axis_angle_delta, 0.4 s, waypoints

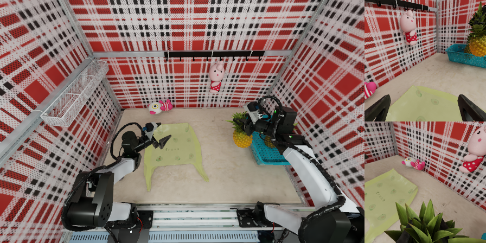R 374 -211 307, 71 63 -32, 69 -72 11, 28. L 368 155 222, 61 -79 0, -79 -60 -8, 95. Camera -53 57 795, 64 0 -77, -1 -100 -1

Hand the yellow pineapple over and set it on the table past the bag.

right position: -0.6 6.4 1.2; rotation: 0.05 -0.41 0.91 17.5; gripper: 0.0
left position: -0.2 -4.2 1.6; rotation: 0.09 -0.12 -0.99 16.0
